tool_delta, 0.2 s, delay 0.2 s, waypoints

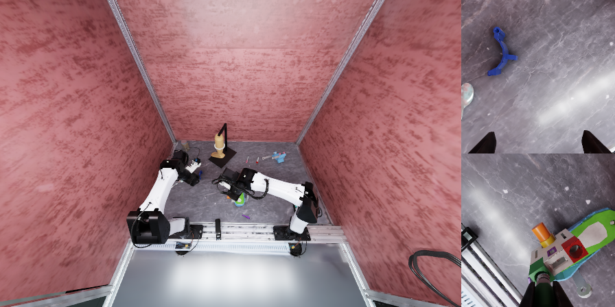R 24 718 298, -18 98 12, 55 0 84, 15. L -221 706 388, 19 95 26, 85 -2 -53, 74. Camera 873, 1 77 64, 100 -1 0

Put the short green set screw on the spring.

R498500495499499501485 L500500500500500500501
